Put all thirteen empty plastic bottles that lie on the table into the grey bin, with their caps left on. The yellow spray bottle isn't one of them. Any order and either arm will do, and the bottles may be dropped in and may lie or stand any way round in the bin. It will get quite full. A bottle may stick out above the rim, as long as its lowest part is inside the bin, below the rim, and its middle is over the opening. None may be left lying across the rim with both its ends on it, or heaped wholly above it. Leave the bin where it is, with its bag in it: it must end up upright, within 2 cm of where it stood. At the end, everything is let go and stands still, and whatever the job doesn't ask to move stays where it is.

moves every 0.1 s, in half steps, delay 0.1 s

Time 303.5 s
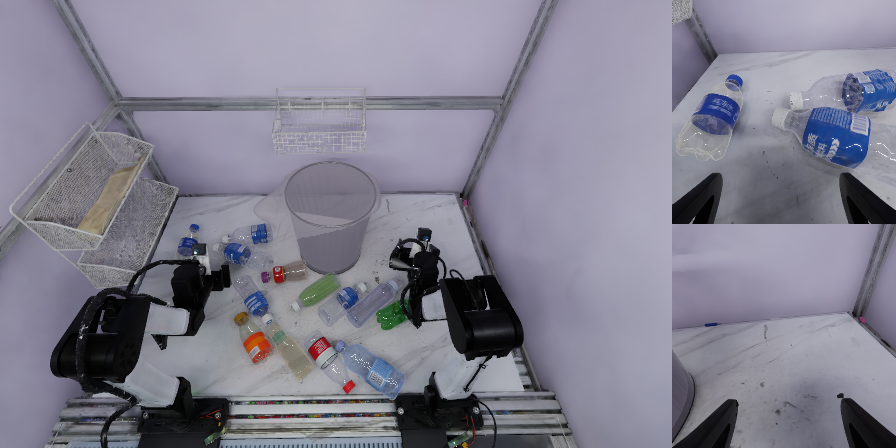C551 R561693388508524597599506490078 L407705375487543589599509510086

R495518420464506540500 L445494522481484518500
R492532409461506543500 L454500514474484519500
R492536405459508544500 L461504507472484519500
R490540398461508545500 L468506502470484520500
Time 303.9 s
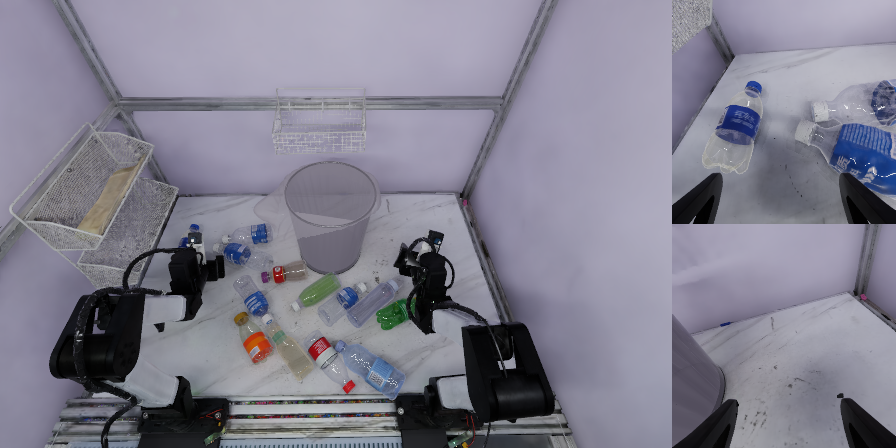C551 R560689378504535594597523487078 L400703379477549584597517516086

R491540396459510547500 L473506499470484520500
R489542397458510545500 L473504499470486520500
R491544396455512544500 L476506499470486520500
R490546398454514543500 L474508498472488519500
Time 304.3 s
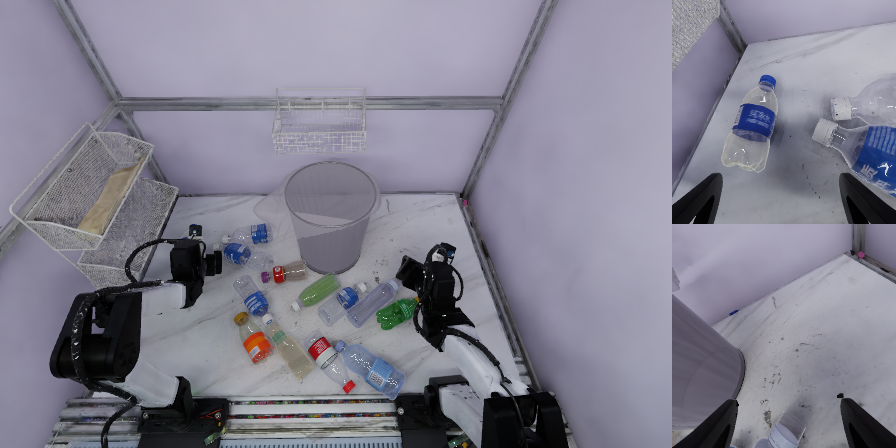C551 R558688364499546589589541480078 L397702381468556576594527520086

R491542400451514542500 L476510497472488519500
R494534430461512528500 L481510493478492514500
R494522437460512527500 L481506496482492512500
R496514443462514525500 L482504498485492510500
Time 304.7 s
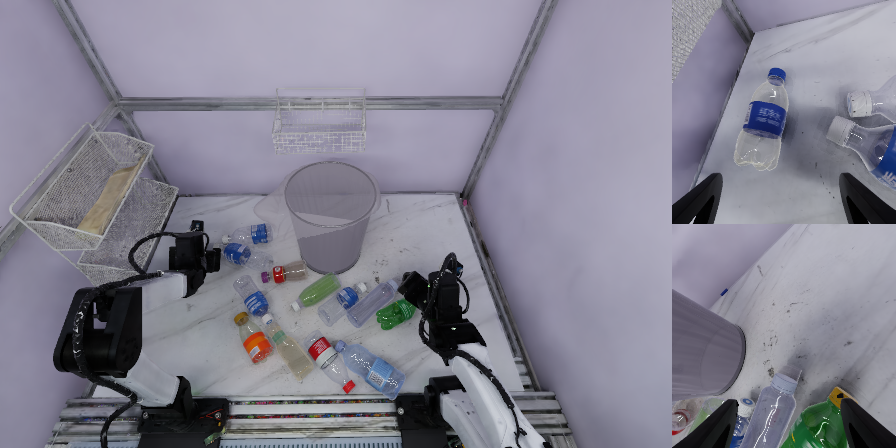C551 R557692352494561579579551466078 L394702381461561569591535521086

R497506452469512523500 L484502501488494508500
R497508459465514523500 L486500500493496507500
R498508465461516524500 L489502498494496506500
R499504469456520524500 L493500500496496505500
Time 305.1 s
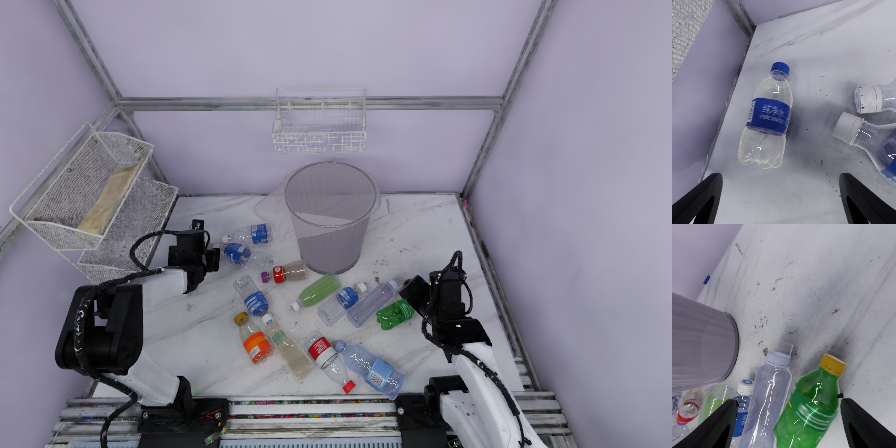C551 R556693346491572569571553454078 L393703381459563566590538520086

R499510469452520525500 L493500500496498505500
R497516463449520524500 L491498501
R496514462449520524500 L494498502
R496512462452518522500 L497496502
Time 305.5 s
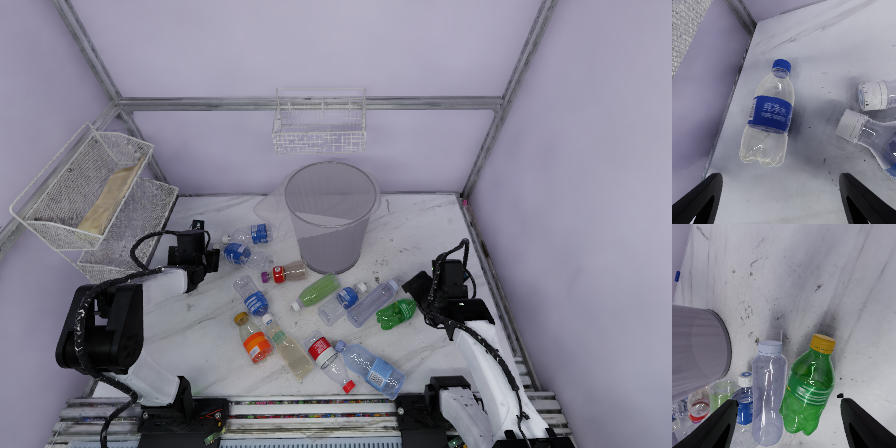C551 R556693344488584553560549436078 L392703381457563564589540520086

R495512460455518518500
R495510460461516517500
R495510460464512514500
R498506468475508509500
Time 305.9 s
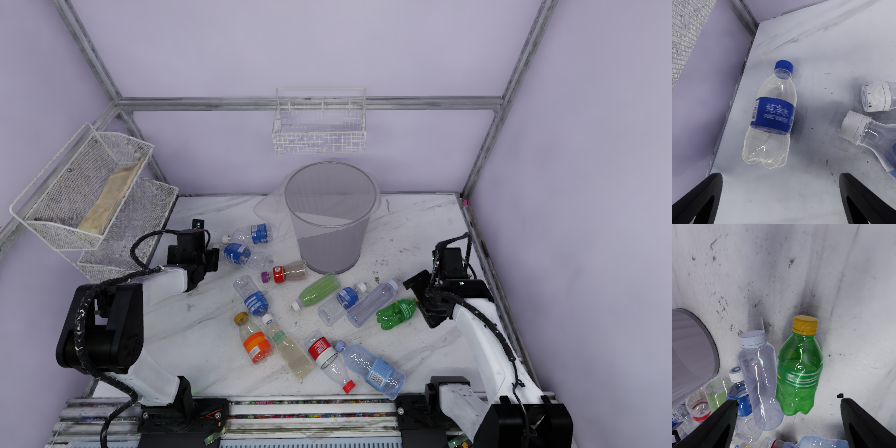C551 R556695341484592537550540423078 L392703381456563564589541520086

R499504474482506505500
R498500479488504503500
R499500484491502501500
R498498487494502502500
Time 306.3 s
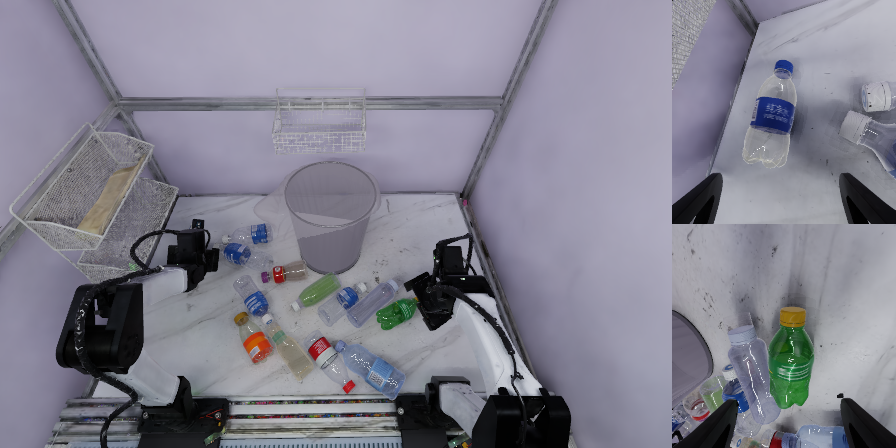C551 R556696339482593531547536419078 L392703381456563564589541520086

R499500488494502502500
R501498490
R500498493
R499500496
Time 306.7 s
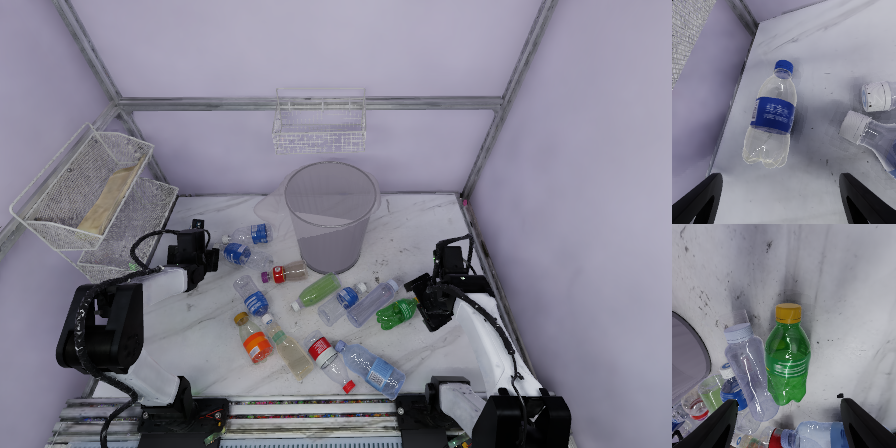C551 R556695338482594529546534418078 L392703381456563564589541520086

R501502497
hold
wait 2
L483514521502496499500
L464526540504494499500
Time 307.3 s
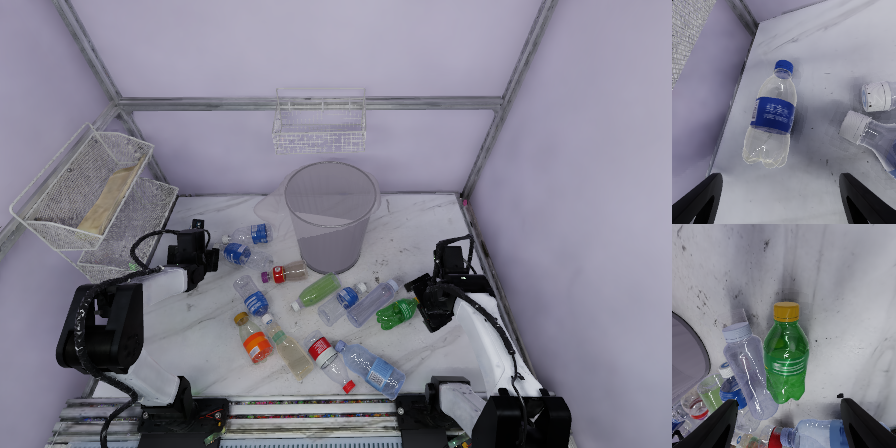C551 R556695337482594529546534418078 L392703381456563564589541520086

L452534551506492498500
L446530553509490499500
L447518557513492498500
L453516563516496499500
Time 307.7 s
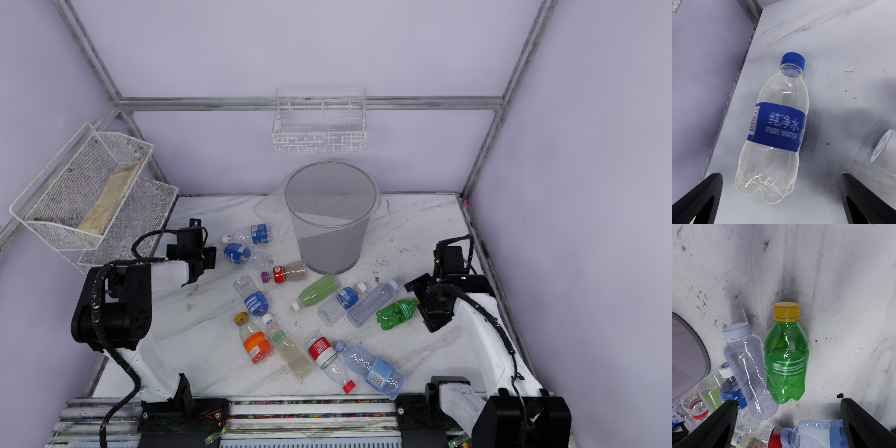C551 R556695337482594529546534418078 L385710387453565560588541524086

L457522562513498498500
L468522550511502498500
L479516540509502499500
L487504528509504499500
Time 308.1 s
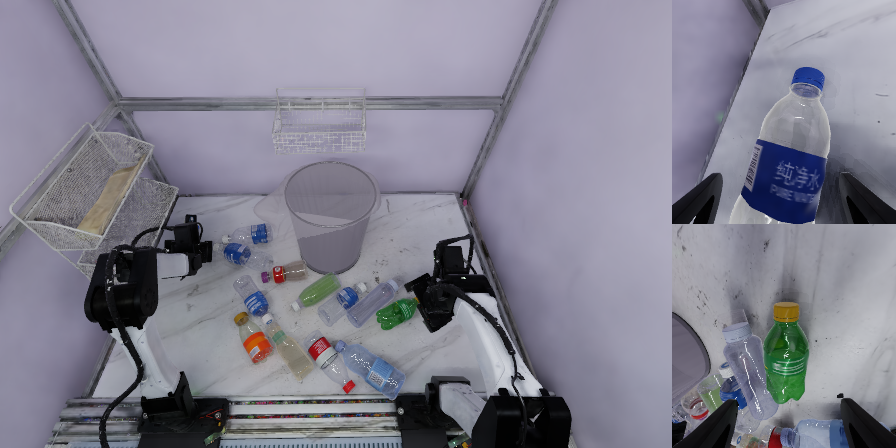C551 R556695337482594529546534418078 L378716395452563561587540528086

L492496520507502500500
L494494513506502498500
L495496511506502498500
L496498508504502499460
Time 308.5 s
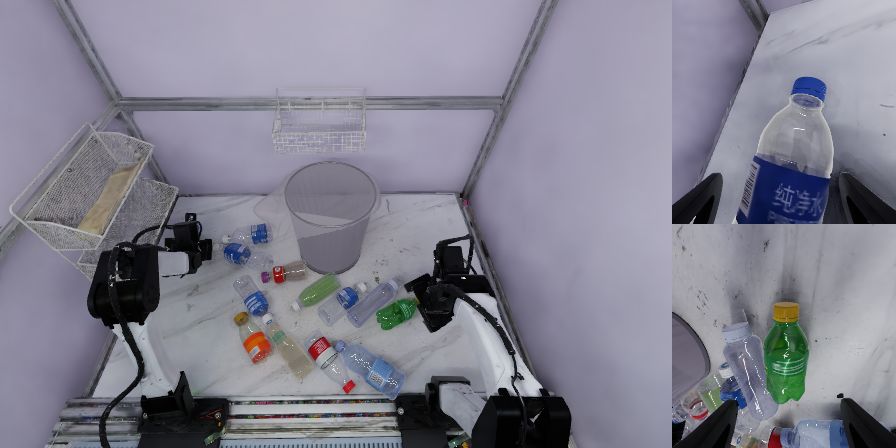C551 R556695337482594529546534418078 L378716397452562562587540528086

L496500505504502499460
L497500502504502499460
L498500501503502498460
L509494492502500499460
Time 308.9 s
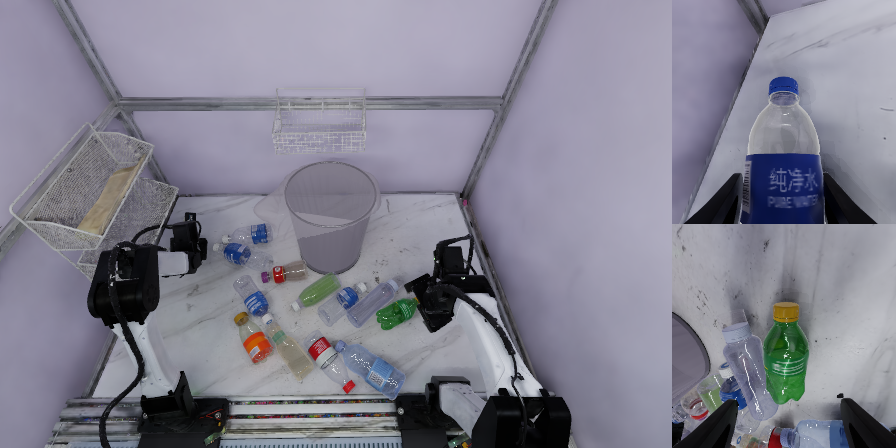C551 R556696337482594529546534418078 L377716398452561563587540528054

L519486485499500498460
L536466474
L551448464
L572422460504502499490
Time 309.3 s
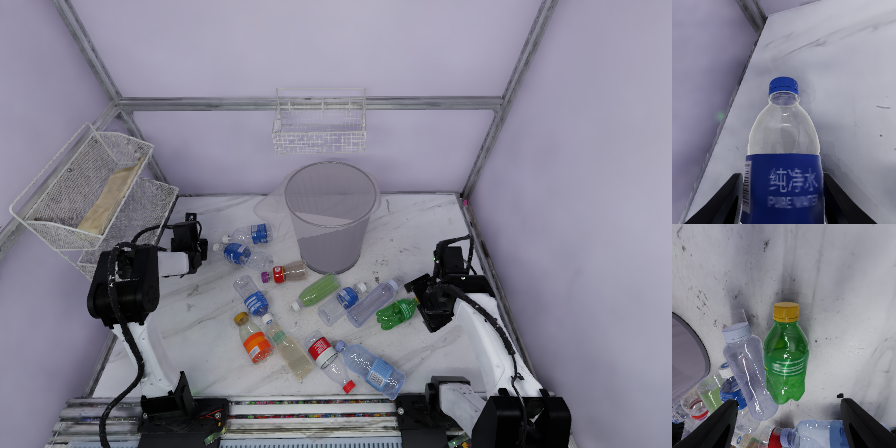C551 R556696337482594529546534418078 L379715397453562563588540527054

L581408463511504498490
L587406464514508496490
L588410463514510493490
L591412463517512489490
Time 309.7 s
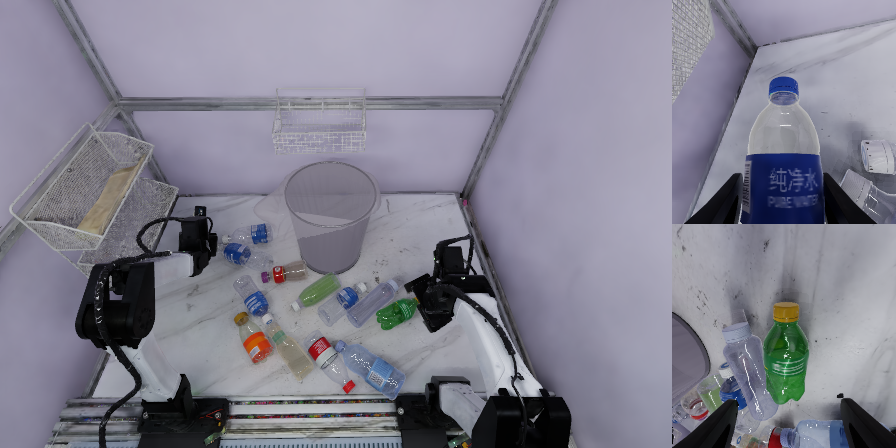C551 R556696337482594529546534418078 L393701395458558570590537523054

L593412467518516488490
L593414470522520486490
L592416472521522484490
L593418474521526481490
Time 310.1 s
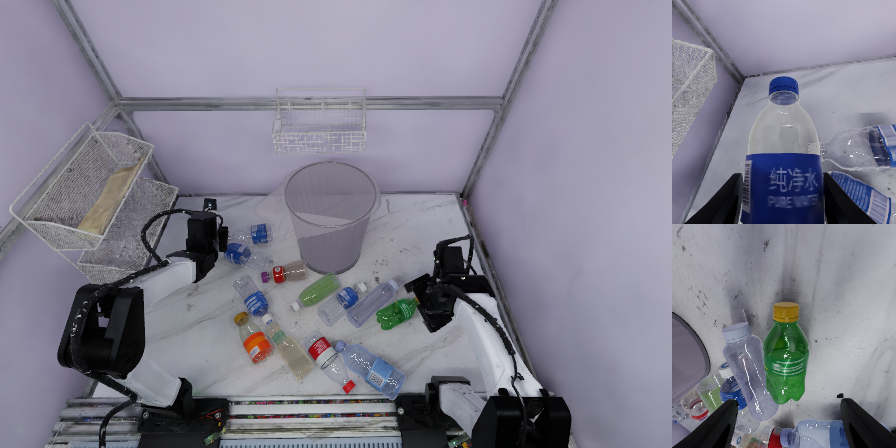C551 R556696337482594529546534418078 L408685392469551580594531517054

L594416476523530480490
L597414476524532479490
L597412476526534478490
L602408476526536478490
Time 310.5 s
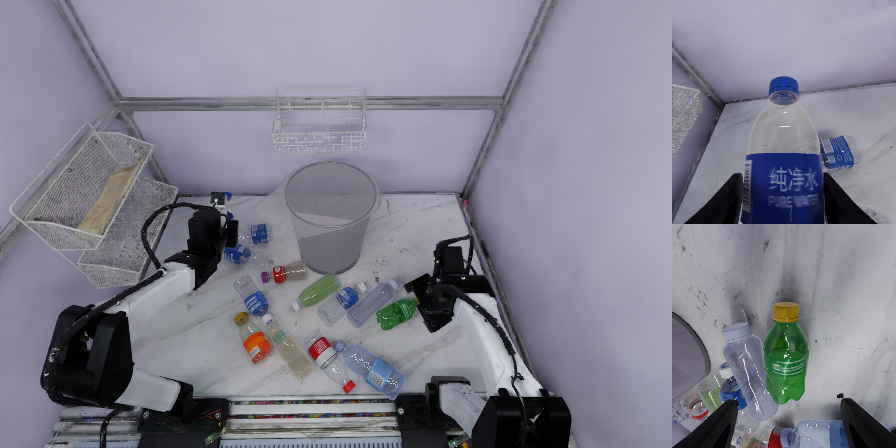C551 R556696337482594529546534418078 L422672391485542589597522506054

L603402477528536477490
L607388477532536476490
L610370477536538474490
L613354478539538472490
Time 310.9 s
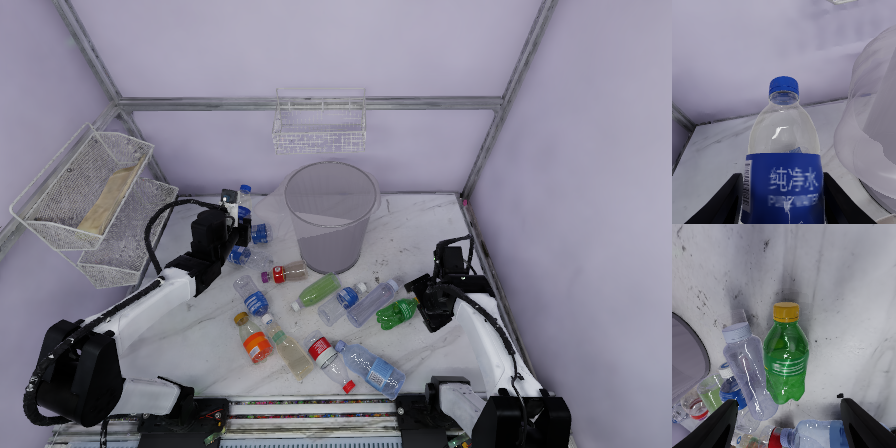C551 R556696337482594529546534418078 L437663388504535594598515490054

L577376482532528476490
L577374478532528476490
L582374472532530476490
L599358468536534474490
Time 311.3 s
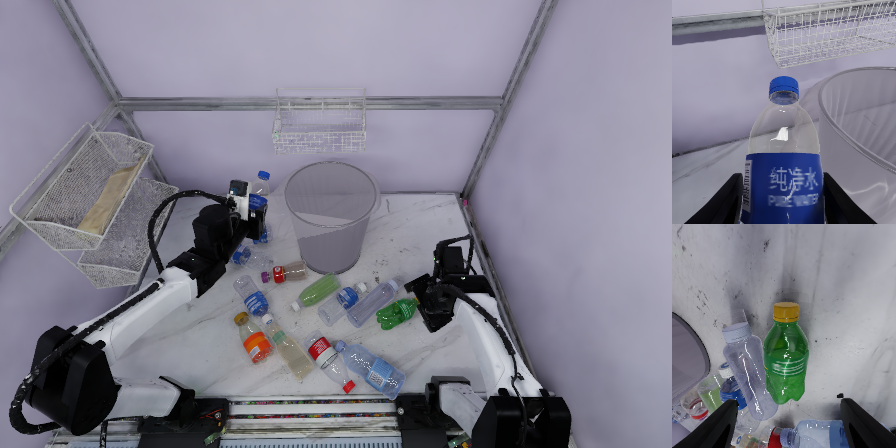C551 R556696337482594529546534418078 L450649386521523595597509477054

L578380470531528477490
L568386472529526478490
L563396472527526479490
L565396471527528479490
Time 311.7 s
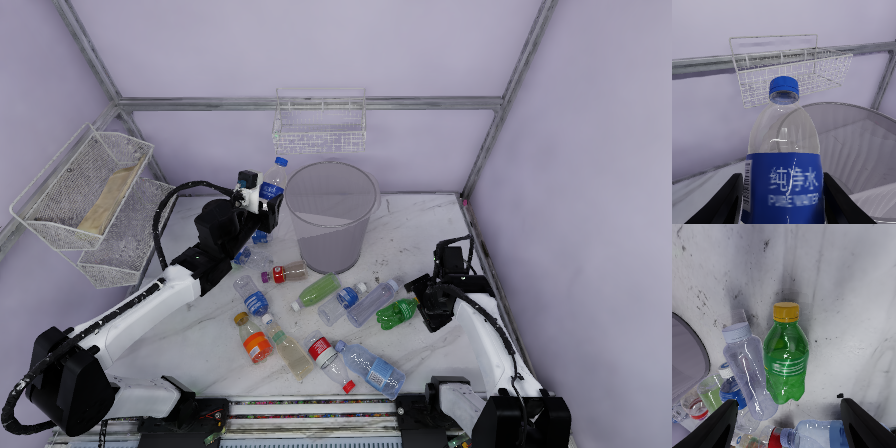C551 R556696337482594529546534418078 L462636384535510593593505465054

L569398471527530479490
L554420476521526481490
L544438480518522483490
L529454483513516487490
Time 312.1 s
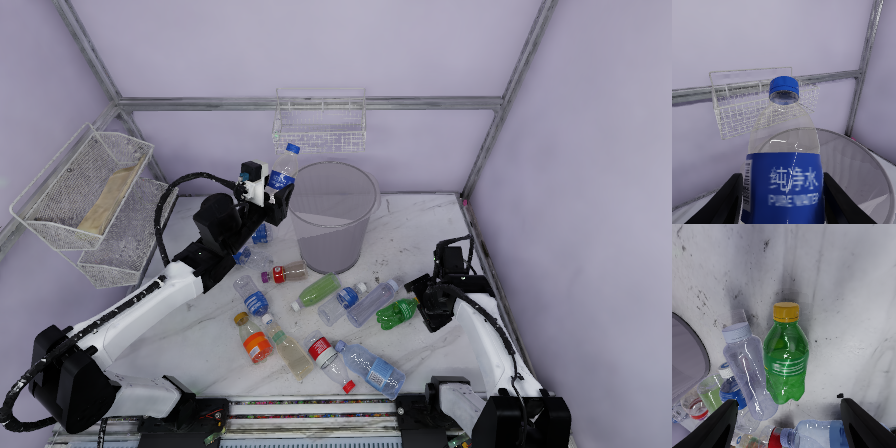C551 R556696337482594529546534418078 L471625381545498589589503455054

L521462484509512489490
L513466487509508492490
L510468486509508492490
L508468487509506492490
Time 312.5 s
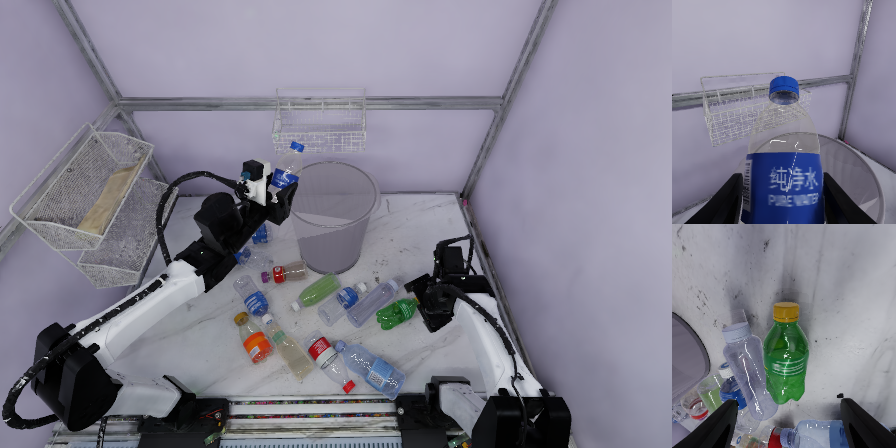C551 R556696337482594529546534418078 L472624381548496588588502452054

L508470487507506493490
L507474488507504493490
L506480491506504494490
L501486494
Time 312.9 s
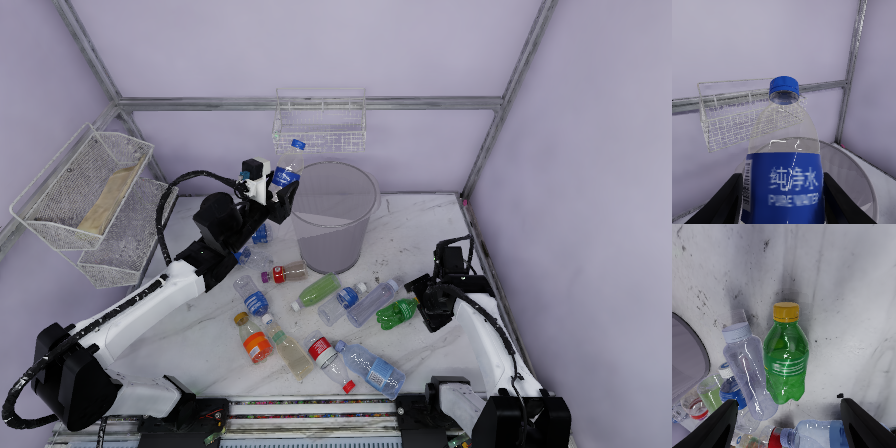C551 R556696337482594529546534418078 L474621380550493586587501450054

L498492497
L498496497
L496498498
L496498498
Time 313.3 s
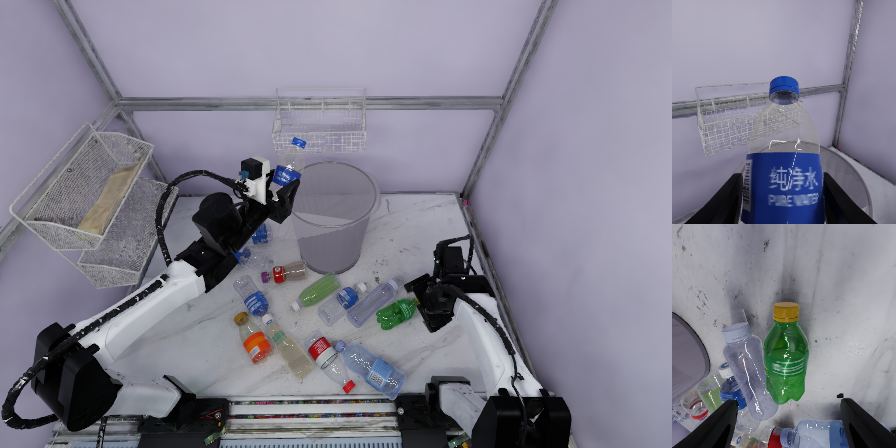C551 R556696337482594529546534418078 L474620380550491586586500449053

L496498498
L496498498
hold
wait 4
L501506502
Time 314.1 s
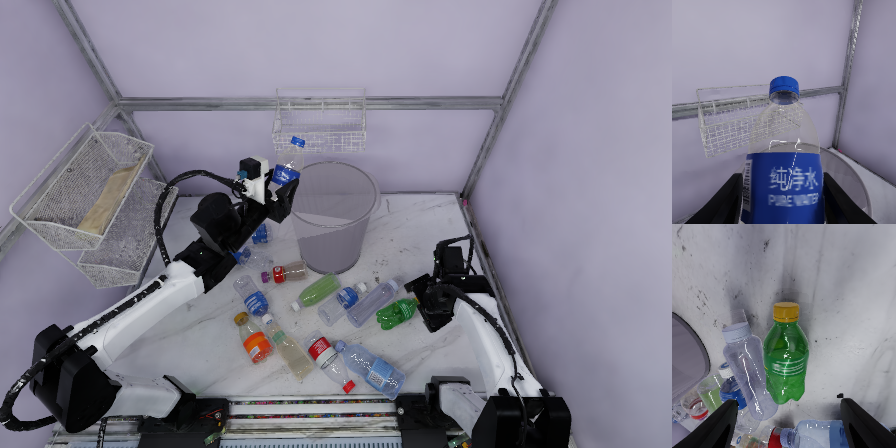C551 R556696337482594529546534418078 L474619379550490586586500449053

L501506502
R497528507 L516506516
R493556514497500499500 L527510530498502501490
R493554514 L527508530
R492556524 L543520546
R491554533504504499500 L555526554497504502490
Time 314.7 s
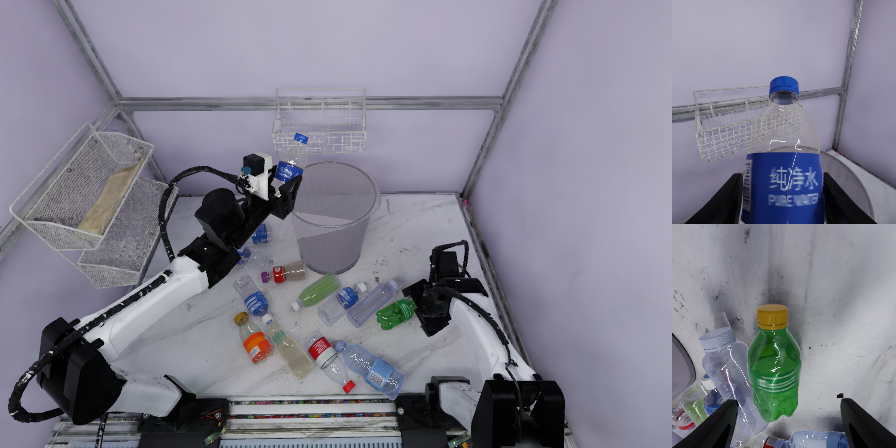C551 R556703337482595525546531417078 L476619382551490586586500449053

R488566532 L568526566
R487572530 L569532567498504501490
R491556533506504498500 L568536563500504500490
R494548523 L567534561502504499490
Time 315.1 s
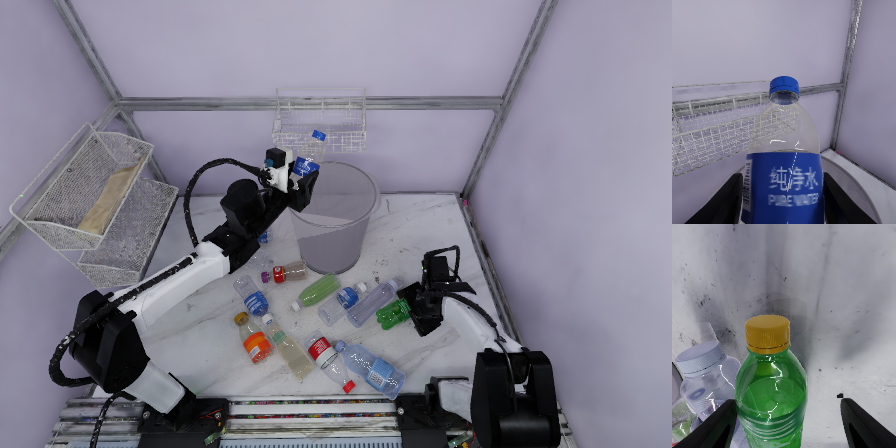C551 R554713341481595526546532417078 L485623391553492584585500447053

R497532514 L566538559502504499490
R497514517 L567542557502504499490
R498506516 L554548546
R498506508 L545550535
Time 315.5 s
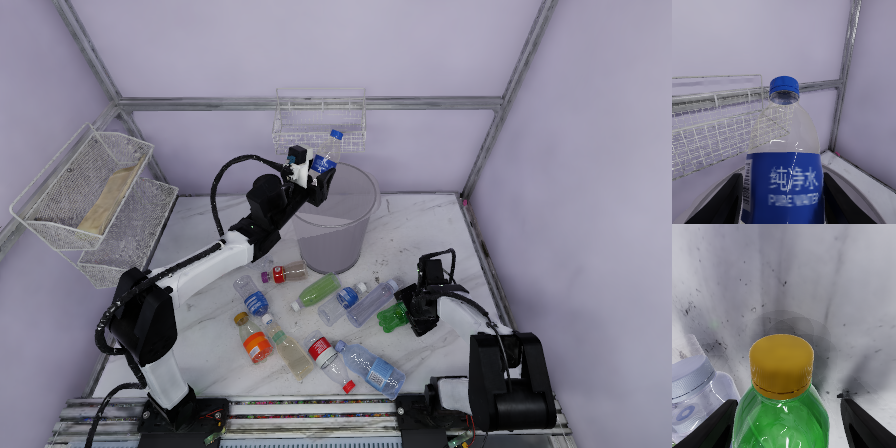C551 R553718342481595527546532417078 L495629399555493583583500445053

R499506503499502498460 L529538522502502499540
R500506500497502499460 L517520515503502498540
R500504500499502498460 L508504509503500498534
R499502503499502498460 L505500504
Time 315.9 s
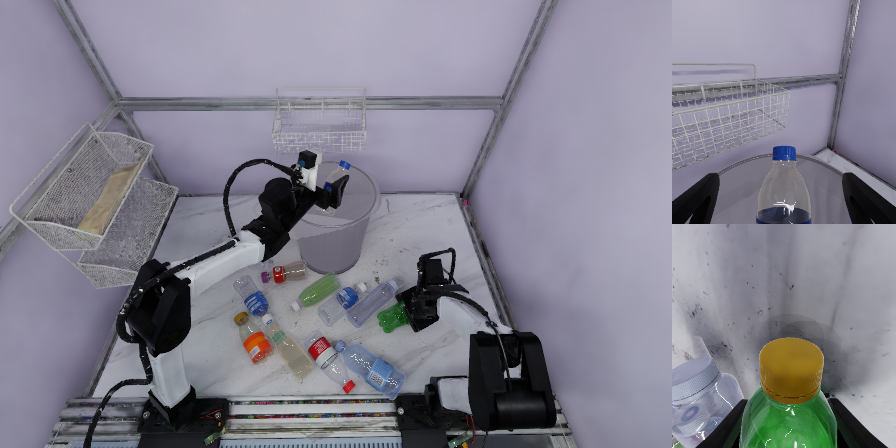C551 R553718343481594528545533417058 L498633402556493583583500444092

R501486504501502497460 L497496492
R502468506502502499460 L488490479
R504440502 L473490463494500502500
R506414501 L458494448485498503500
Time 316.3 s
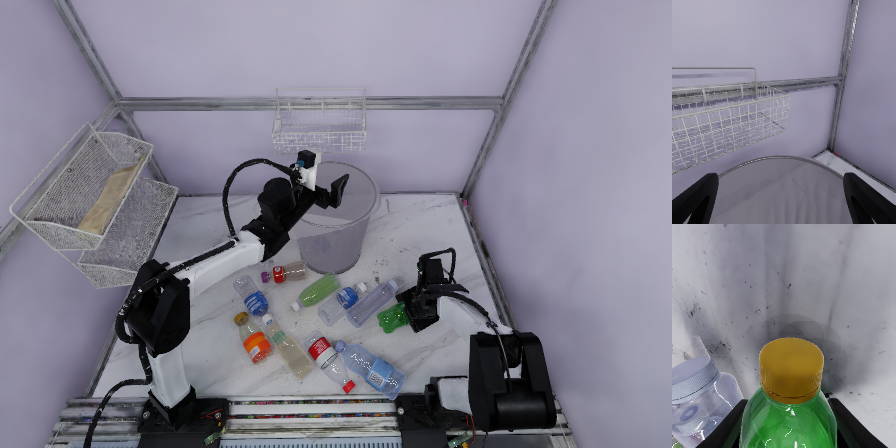C551 R553716343482594527545533417058 L498632401556492583583500444093

R504400502508498497490 L447508442474496501500
R503402498511494495490 L442526442463494503500
R502410496514488493490 L440556446452490503500
R498410501521484491490 L441578451446488505500
